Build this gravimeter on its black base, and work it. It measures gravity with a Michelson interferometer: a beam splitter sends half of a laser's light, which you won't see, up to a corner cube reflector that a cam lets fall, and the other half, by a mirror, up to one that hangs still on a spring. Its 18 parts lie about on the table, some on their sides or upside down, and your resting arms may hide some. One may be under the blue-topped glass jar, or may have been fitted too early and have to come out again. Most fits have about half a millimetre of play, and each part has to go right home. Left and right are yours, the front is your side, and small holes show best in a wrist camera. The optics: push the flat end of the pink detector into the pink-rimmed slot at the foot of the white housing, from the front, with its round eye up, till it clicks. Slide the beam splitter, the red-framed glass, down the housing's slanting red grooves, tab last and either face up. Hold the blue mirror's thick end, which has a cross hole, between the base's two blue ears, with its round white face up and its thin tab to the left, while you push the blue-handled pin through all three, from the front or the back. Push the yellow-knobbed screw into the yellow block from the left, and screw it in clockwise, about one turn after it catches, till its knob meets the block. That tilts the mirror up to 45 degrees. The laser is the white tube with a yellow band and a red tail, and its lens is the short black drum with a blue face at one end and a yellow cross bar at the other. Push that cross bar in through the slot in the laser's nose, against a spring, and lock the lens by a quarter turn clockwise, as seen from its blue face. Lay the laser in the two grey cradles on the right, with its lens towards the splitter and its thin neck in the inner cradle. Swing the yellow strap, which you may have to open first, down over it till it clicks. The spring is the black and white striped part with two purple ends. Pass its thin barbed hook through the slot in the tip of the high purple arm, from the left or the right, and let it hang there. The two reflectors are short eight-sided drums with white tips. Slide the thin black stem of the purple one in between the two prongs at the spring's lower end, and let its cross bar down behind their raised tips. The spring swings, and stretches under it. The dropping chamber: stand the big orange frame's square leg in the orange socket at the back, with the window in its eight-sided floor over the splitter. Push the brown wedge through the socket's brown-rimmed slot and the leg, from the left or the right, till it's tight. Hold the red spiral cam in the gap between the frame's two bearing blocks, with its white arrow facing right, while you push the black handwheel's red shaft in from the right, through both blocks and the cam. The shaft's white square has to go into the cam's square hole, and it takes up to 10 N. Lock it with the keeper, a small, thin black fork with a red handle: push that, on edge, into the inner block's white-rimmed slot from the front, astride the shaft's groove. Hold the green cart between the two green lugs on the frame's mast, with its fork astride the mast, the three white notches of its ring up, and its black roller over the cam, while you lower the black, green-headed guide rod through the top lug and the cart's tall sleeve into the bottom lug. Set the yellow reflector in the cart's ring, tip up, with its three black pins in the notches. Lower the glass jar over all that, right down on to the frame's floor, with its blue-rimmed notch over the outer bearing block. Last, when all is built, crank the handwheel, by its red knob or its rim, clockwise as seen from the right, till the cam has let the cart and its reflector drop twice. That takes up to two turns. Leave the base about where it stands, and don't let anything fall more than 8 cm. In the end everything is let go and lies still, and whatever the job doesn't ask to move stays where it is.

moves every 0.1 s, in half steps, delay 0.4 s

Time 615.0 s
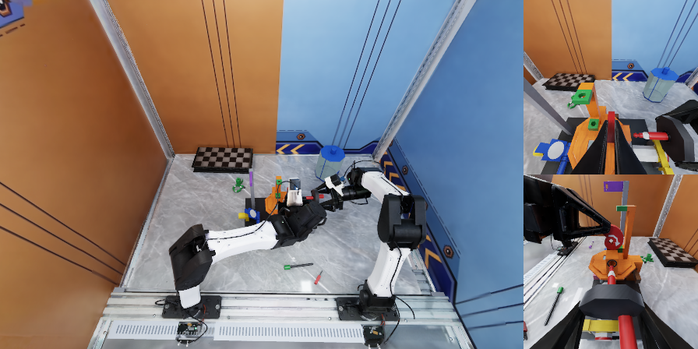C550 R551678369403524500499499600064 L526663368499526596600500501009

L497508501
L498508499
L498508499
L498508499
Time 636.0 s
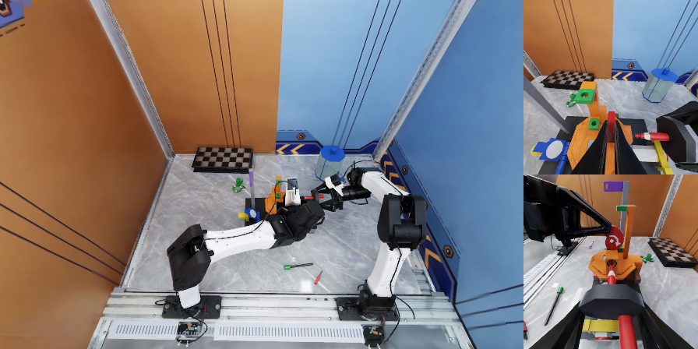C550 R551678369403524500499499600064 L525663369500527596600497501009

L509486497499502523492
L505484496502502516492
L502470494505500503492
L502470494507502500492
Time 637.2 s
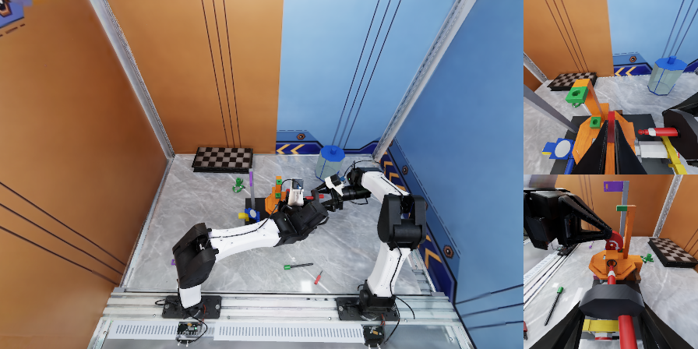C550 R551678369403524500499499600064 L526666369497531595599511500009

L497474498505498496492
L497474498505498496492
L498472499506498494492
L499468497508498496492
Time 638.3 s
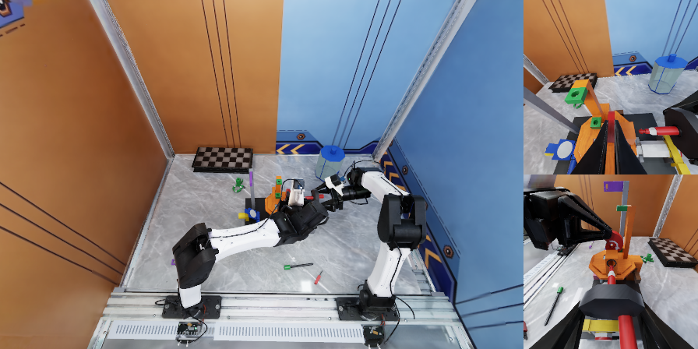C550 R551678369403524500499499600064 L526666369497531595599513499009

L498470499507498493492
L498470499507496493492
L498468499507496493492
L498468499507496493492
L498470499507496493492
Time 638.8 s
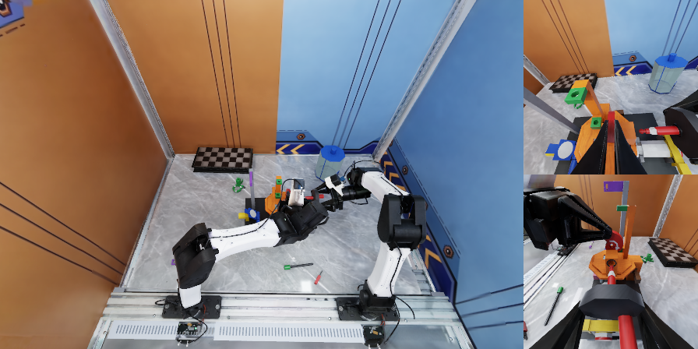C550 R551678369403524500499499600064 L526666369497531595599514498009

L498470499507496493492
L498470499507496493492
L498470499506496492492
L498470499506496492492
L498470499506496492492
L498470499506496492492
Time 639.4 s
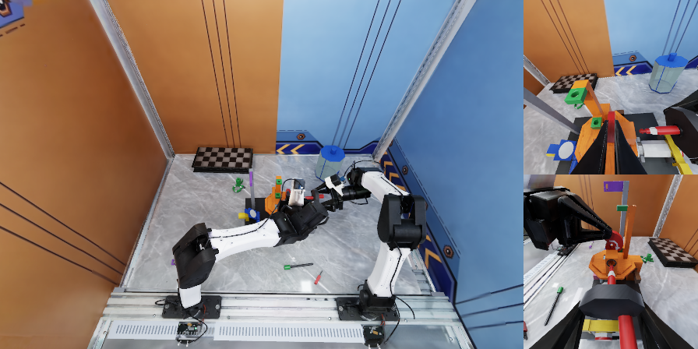C550 R551678369403524500499499600064 L526666369497531595599515498009

L497476501504496493492
L496482502504496493492
L495484504503496495492
L496490502502498497492
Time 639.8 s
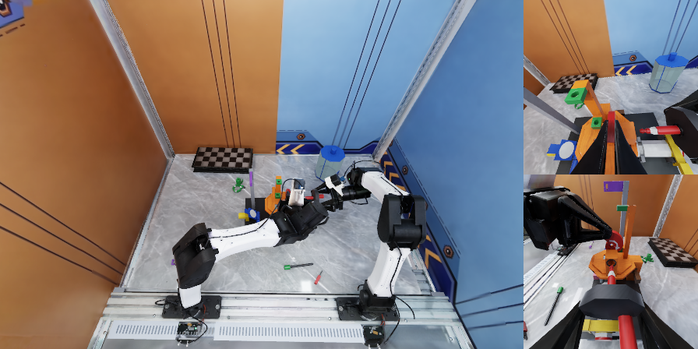C550 R551678369403524500499499600064 L526666369497531595599516498009

L498496503
L498498503501498498492
L498498503
L498498503
L498498503
L498498503
L498498503
L498498503
L496498502
L498498503
L497502505501498496492
L496508507500498493492
L494512508501498491492
L493516510501498488492
L493516510501498488492
L495516511499498490492
L495516511499498490492
L495516511499498490492
L495516511499498490492
L495516511499498490492
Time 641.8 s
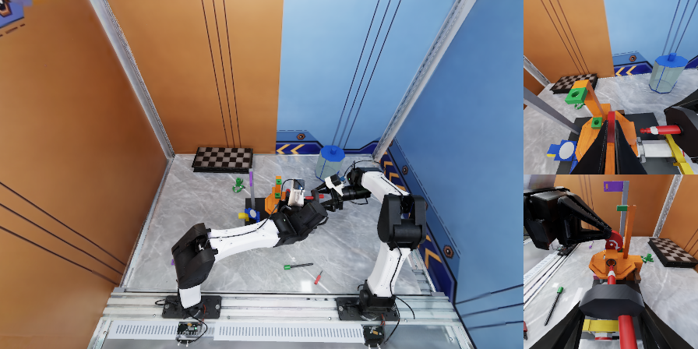C550 R551678369403524500499499600064 L526666369497531595599515498009

L496516509498498492492
L499516509497498493492
L501516506
L501518506
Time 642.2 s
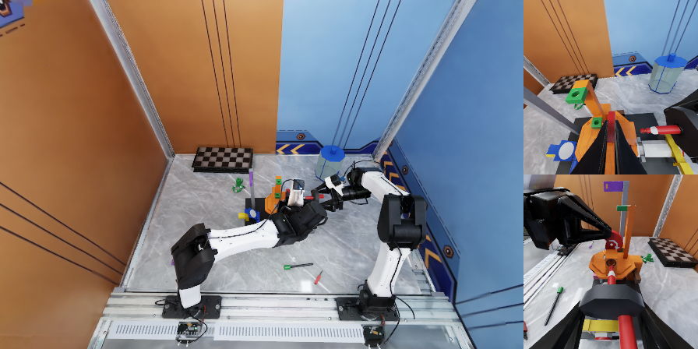C550 R551678369403524500499499600064 L526666369498530595599514498009

L512558503486506507492
L525596505478512519492
L527604503475514522492
L526596501477514520492
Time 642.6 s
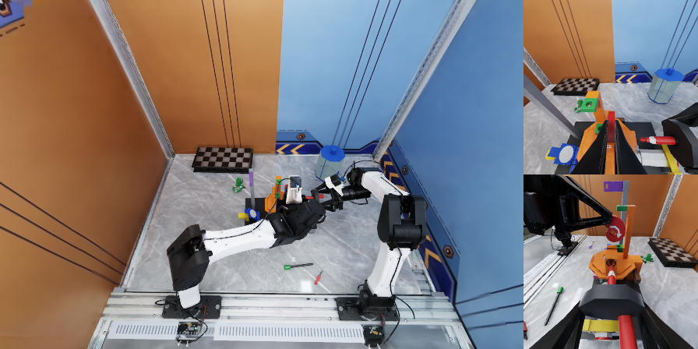C550 R551678369403524500499499600064 L523657369496523597600505503009

L521576497480514518492
L515550496485512512492
L509526497492508504492
L508522496492508504492
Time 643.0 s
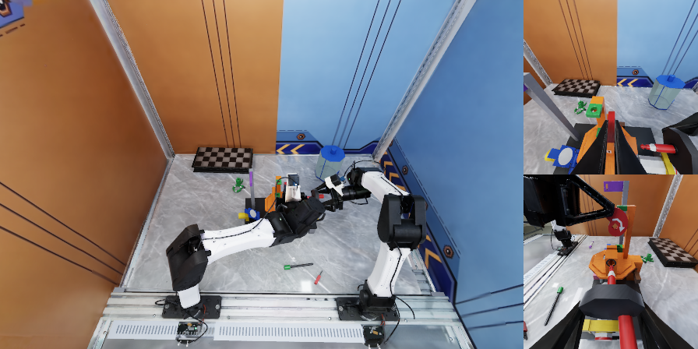C550 R551678369403524500499499600064 L523659370494523597600505505009

L507522497492506504492
L505522496492506504492
L505520496492506504492
L505518496493506503492
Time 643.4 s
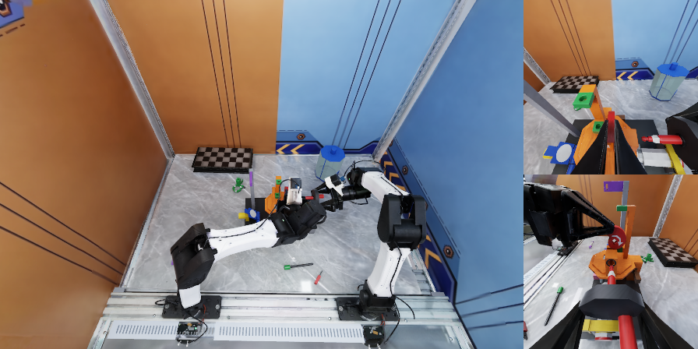C550 R551678369403524500499499600064 L525664370496527596600509502009

L502518497493506500492
L501516496494506498492
L501514496494506494492
L499514494494506494492
L499512494494506494492
L499510494494506494492
L499510494494506494492
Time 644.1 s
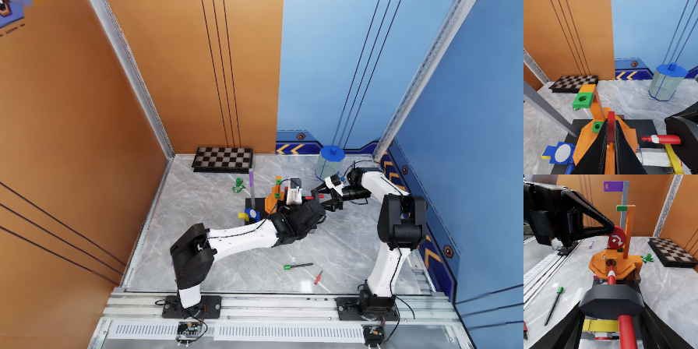C550 R551678369403524500499499600064 L525664370496527596600507502009

L500508493494506494492
L498508492496504492492
L500508493496504495492
L500508493497504498492
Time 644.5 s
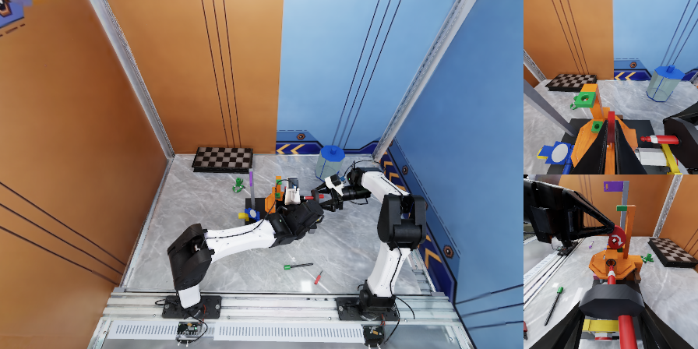C550 R551678369403524500499499600064 L524664370498527596600503501009

L504508491497506501492
L508508488496506502492
L511508488496506502492
L511508488496506502492
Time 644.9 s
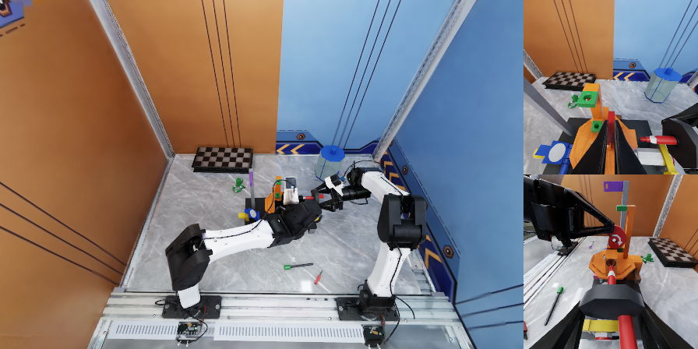C550 R551678369403524500499499600064 L524664370499527596600499501009

L509508490496506502492
L511508491496506502492
L511508491496506502492
L513508492496506502492
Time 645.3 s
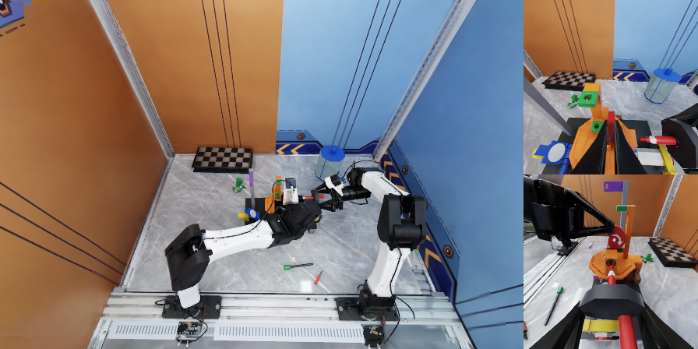C550 R551678369403524500499499600064 L524664370499527596600498501009

L513508492496506502492
L513508492496504502492
L513508492496504502492
L514508493496504502492
L514508493496504502492
L514508493498504503492
L513508492
L512508493
L511508495
L507508497
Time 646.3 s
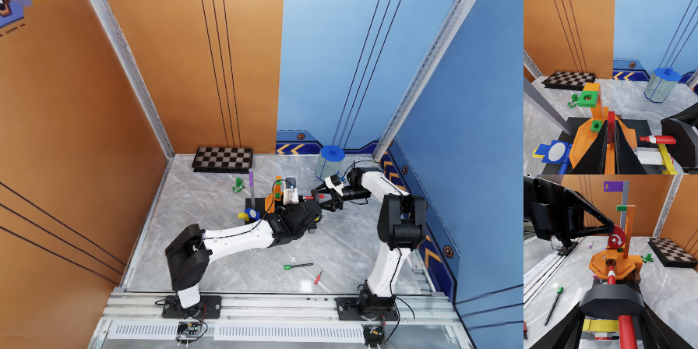C550 R551678369403524500499499600064 L524664370499528596600498501009

L502492501
L499476502506498492492
L499476502506498492492
L499476502506498492492
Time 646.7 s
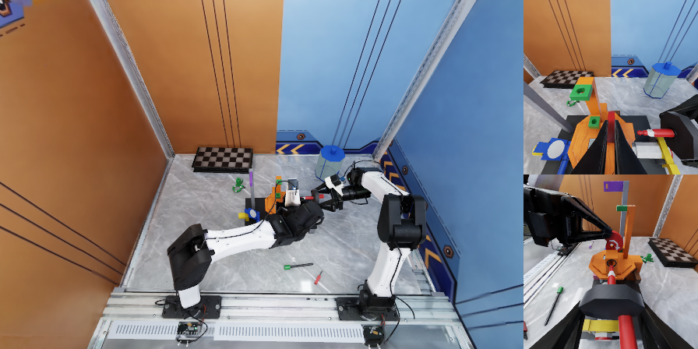C550 R551678369403524500499499600064 L525667369501531595600502499009

L499476502506498492492
L499478502506500492492
L500478500506500492492
L500478500504500491492
L500478500503500492492
L500480500504500493492
L500480500503500495492
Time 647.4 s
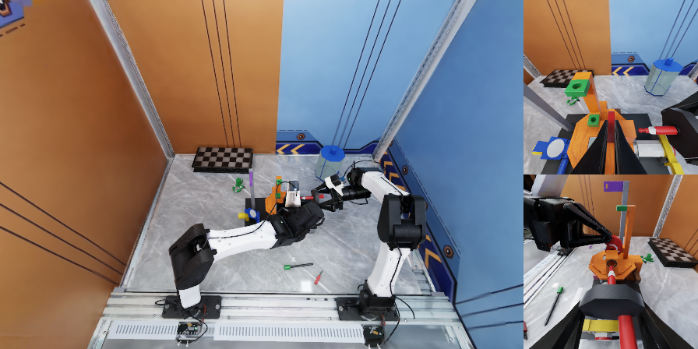C550 R551678369403524500499499600064 L525668369501531595600503499009

L500480500503500495492
L500484500
L502490501
L502492501
L502494501
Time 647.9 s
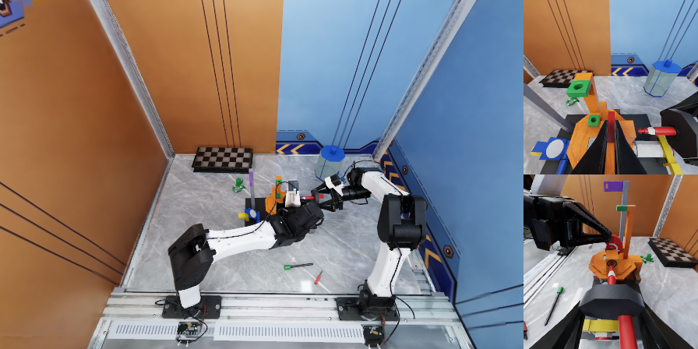C550 R551678369403524500499499600064 L525667369501530595600501498009

L502494501
L502494501
L502494501
L502494501
L502494501
L499496502502496497492
L499498502504494493492
L497500501504492493492
L497504501504492493492
L497514501499494497492
L498524499
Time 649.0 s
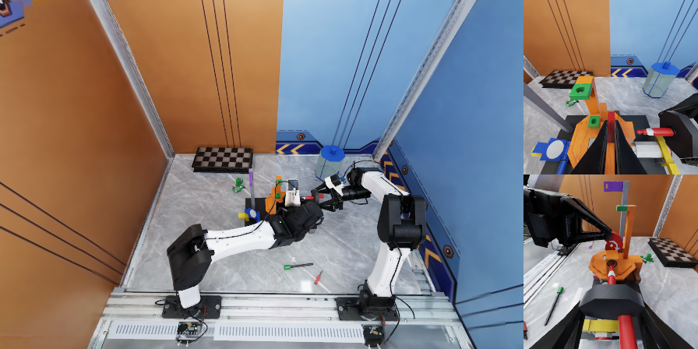C550 R551678369403524500499499600064 L525666369502530595600501498009

L490536501494498508492
L483550503493496514492
L482556502493496517492
L482564502491496520492
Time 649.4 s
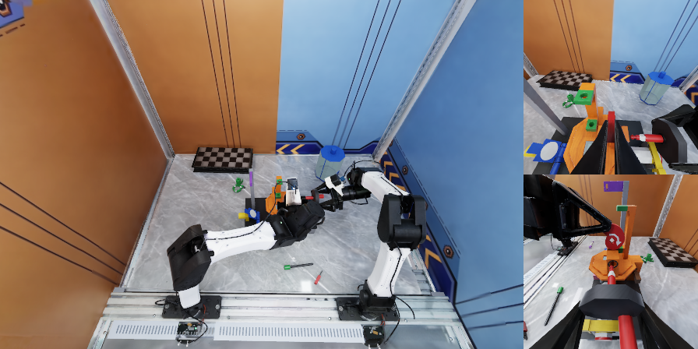C550 R551678369403524500499499600064 L527662369502525597600492500009

L479570503490496522492
L477576502489496524492
L477578502490496525492
L477578502489496527492
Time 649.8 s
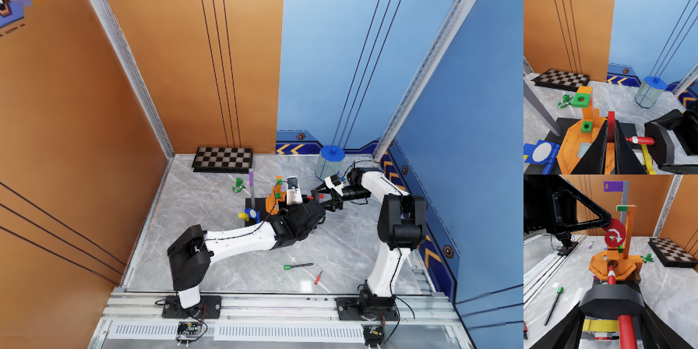C550 R551678369403524500499499600064 L528660369503523597599487500009

L480576501489496527492
L479576503489496527492
L480576501489496527492
L479576503489496527492
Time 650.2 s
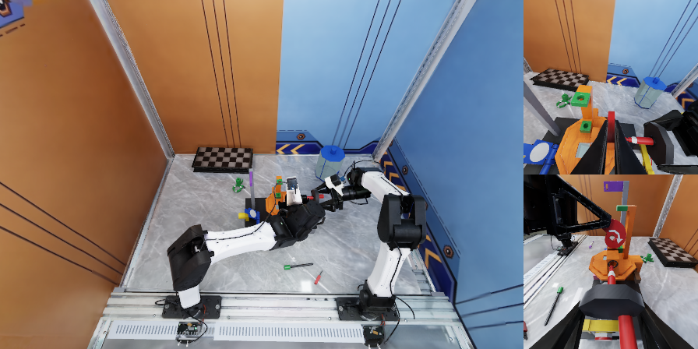C550 R551678369403524500499499600064 L528660369503523597599486500009

L479576503488496528492
L477576502488496528492
L477576502488496528492
L480570501489496527492
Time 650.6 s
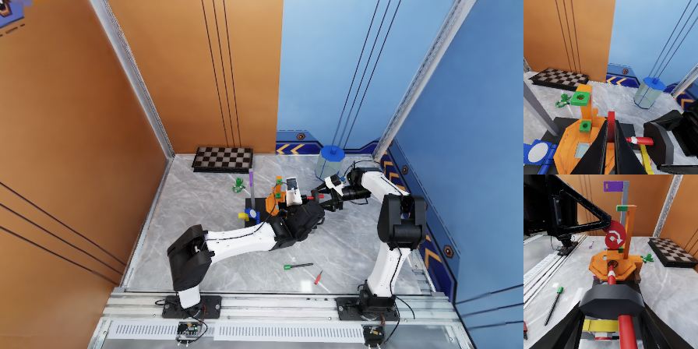C550 R551678369403524500499499600064 L528661369504522597599485500009

L486554503491498520492
L488552499490498522492
L500500500500500500492
L500500500
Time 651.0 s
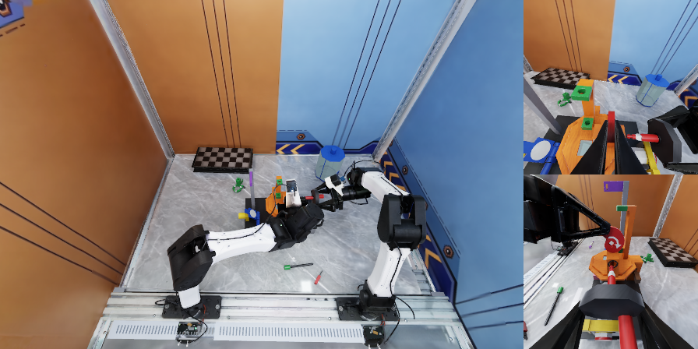C550 R551678369403524500499499600064 L527663368503524597599487500009

hold
hold
L498498503496500507492
L496492507492498512492
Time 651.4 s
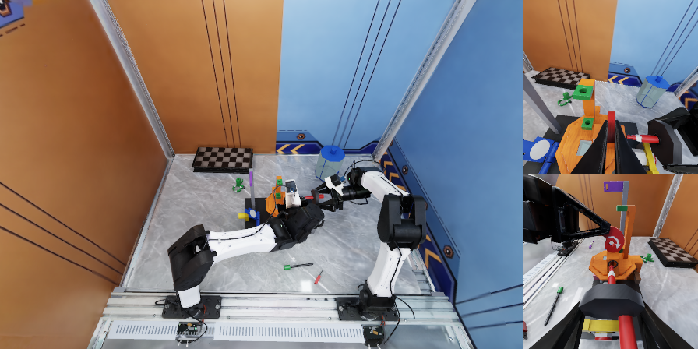C550 R551678369403524500499499600064 L527663368502523597599486501009

L496486507490498515492
L494482508490498515492
L493484507493498510492
L493484507
L497484508
L498484506
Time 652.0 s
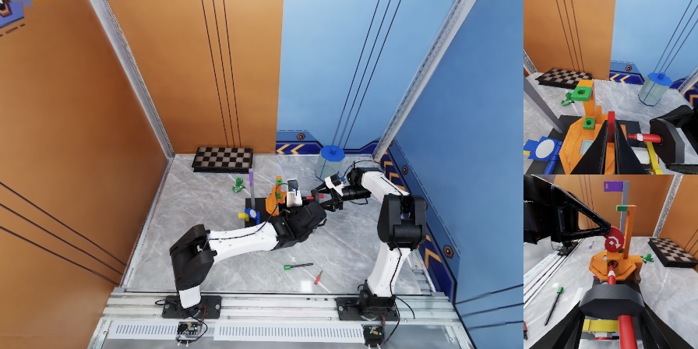C550 R551678369403524500499499600064 L527663368500526597600492502009

L497484508
L494486508501500498492
L492488509500500500492
L491492506501500503492
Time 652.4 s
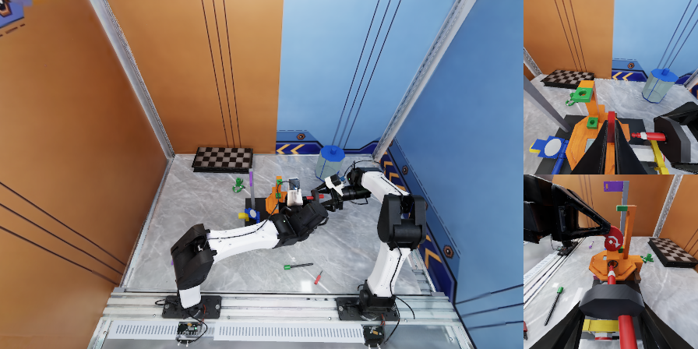C550 R551678369403524500499499600064 L527663368499528596600497502009

L491494503
L489496502499502504492
L492496502
L492496502
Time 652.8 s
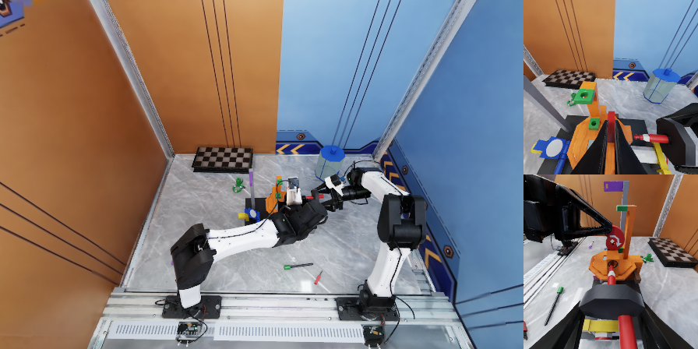C550 R551678369403524500499499600064 L526663369498528596600497503009

L492496502
L492490502
L492486502
L492486502
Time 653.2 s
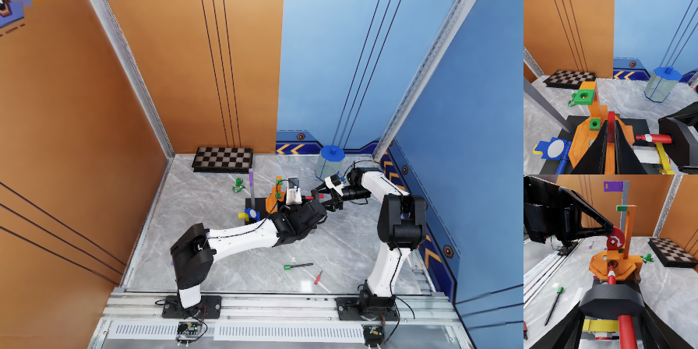C550 R551678369403524500499499600064 L526664369498529596600500503009

L492486502
L492484502
L492484502
L492484502
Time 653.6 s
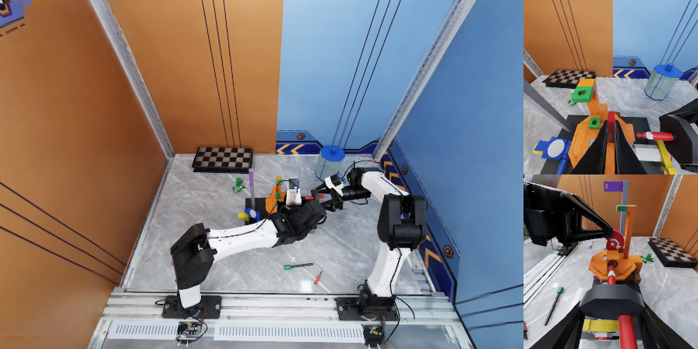C550 R551678369403524500499499600064 L526665369498530595600501502009

L493484500
L494484501
L496488499
L497494501
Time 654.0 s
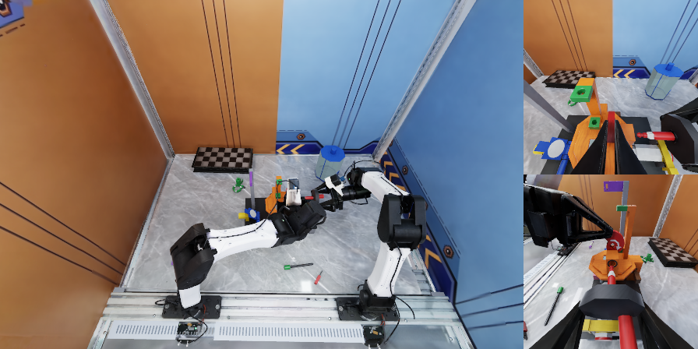C550 R551678369403524500499499600064 L525665369498530595600501501009

L497496501
hold
hold
hold
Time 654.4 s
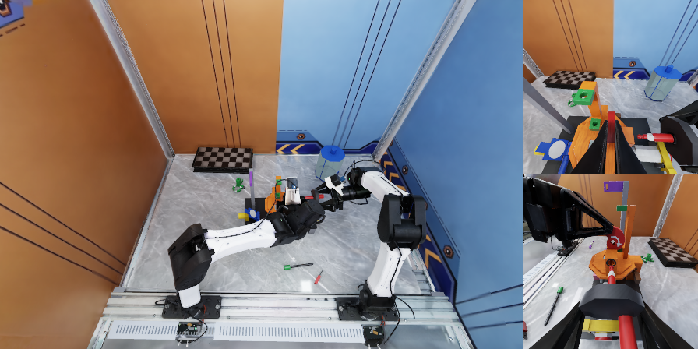C550 R551678369403524500499499600064 L525664369499529596600500501009

L508504496
L509504497
L509504497
L513504492498506499492
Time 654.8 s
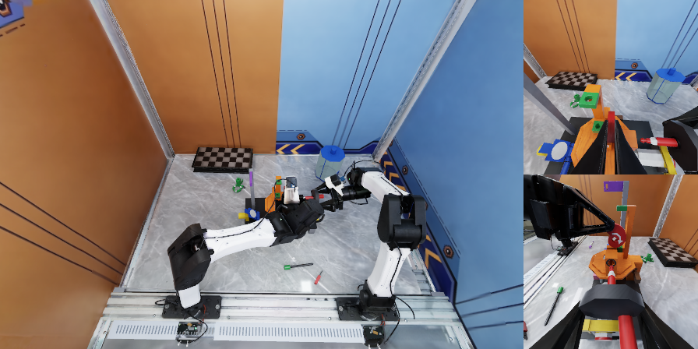C550 R551678369403524500499499600064 L523663370496528596600500504009

L515504488498508499492
L515504488498510499492
L512504489499510497492
L515502488498512496492
L518498488499512494492
L517498490499512494492
L516500491499510494492
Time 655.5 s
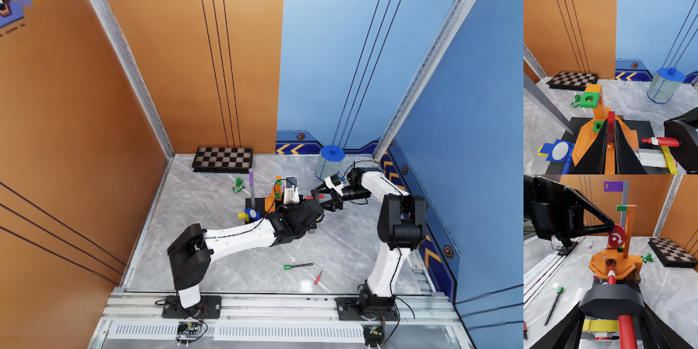C550 R551678369403524500499499600064 L523663370497528596600501503009

L514502493498508496492
L516502494498508496492
L514502493498506496492
L512502493499506497492
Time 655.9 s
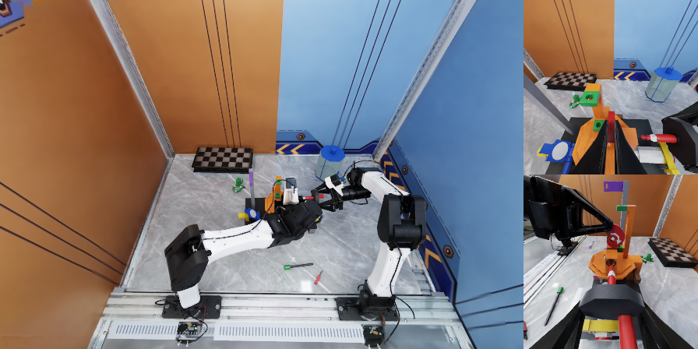C550 R551678369403524500499499600064 L523663369499528596600500501009

L508500496
L504500498
hold
hold
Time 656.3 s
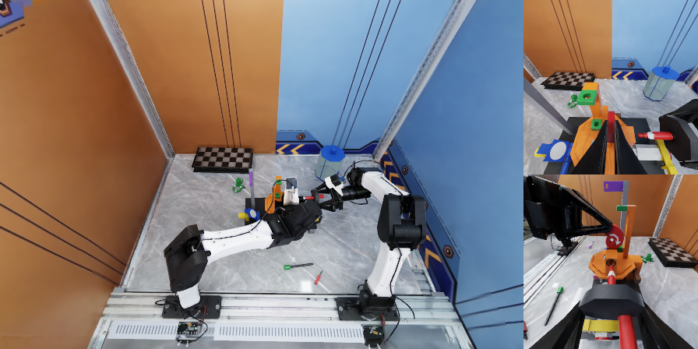C550 R551678369403524500499499600064 L524663369501528596600499499009

hold
hold
hold
L497498501
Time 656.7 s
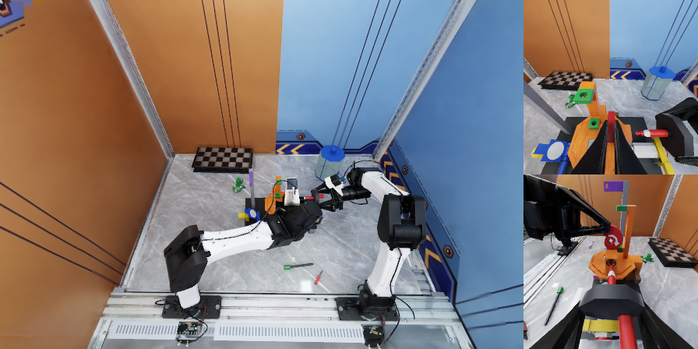C550 R551678369403524500499499600064 L525663368503528596600498497009

L496496502502496501492
L493496503
L491494503
L489496505
L488498504
L488502504
L491506503
L492506504
L492510504
L494510506
L495510504
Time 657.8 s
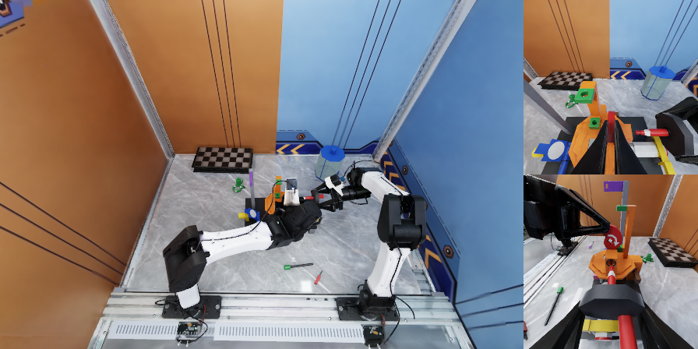C550 R551678369403524500499499600064 L525663368503528596600498497009

L496510502498498506492
L500512500
L502512501
L502512501
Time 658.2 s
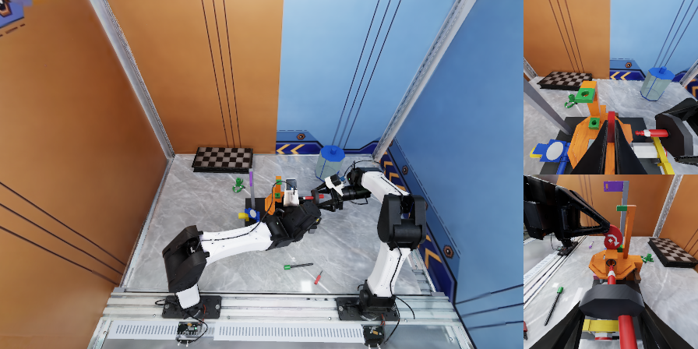C550 R551678369403524500499499600064 L525663368504528596600497497009

L503512502
L504512501
L506512502
L506512502
L508514503
L508514503
L508516503
L507516504499498504492
L504518508
L501522510498496503492
L501526510
L499528509
L500532507
L500536507
L500540507
L498544506
L498546506497498505492
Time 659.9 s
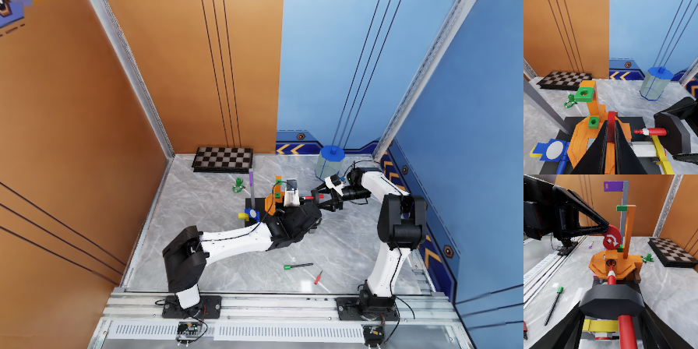C550 R551678369403524500499499600064 L525663368504527596600497497009

L498550506496498507492
L499552504494498508492
L501554503492500512492
L501556503491500513492
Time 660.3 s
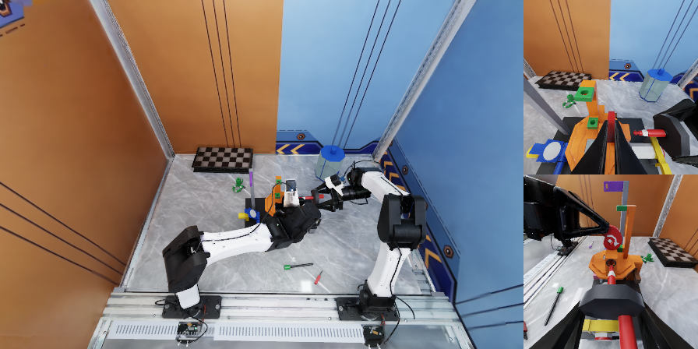C550 R551679369403524500499499600064 L525663368504526597600495497009

L501558503491500513492
L501556503491500513492
L499556504491500513492
L499558504490500515492
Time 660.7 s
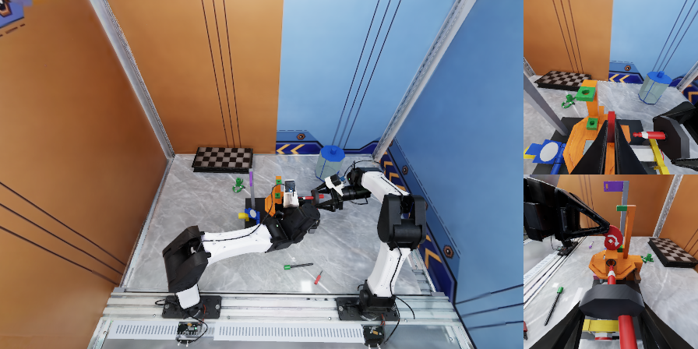C550 R551679369403524500499499600064 L525663368504524597600492498009

L501558503490502515492
L502556501490502515492
L500500500500500500492
hold
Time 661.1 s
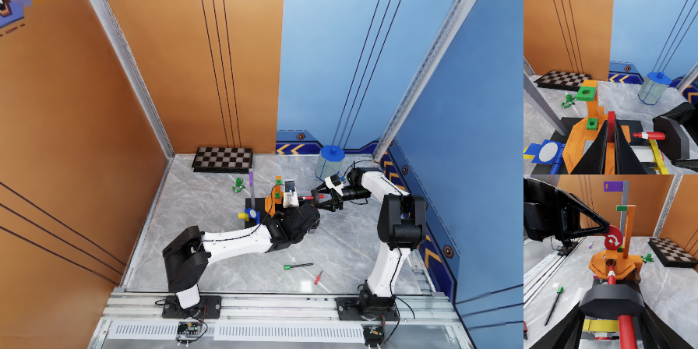C550 R551679369403524500499499600064 L525663368504524597600491498009

hold
hold
L502502501497500505492
L503502502494502508492
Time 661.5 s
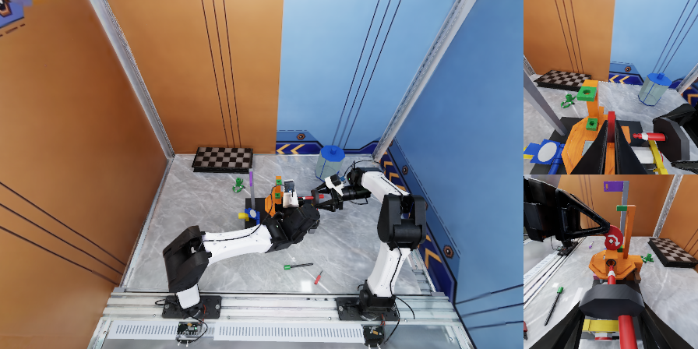C550 R551679369403524500499499600064 L525663368503523597600490499009

L503502502492502512492
L505502503492502512492
L506502506492502512492
L506502506492500512492
L503502507493500510492
L501504506494500506492
L498504506
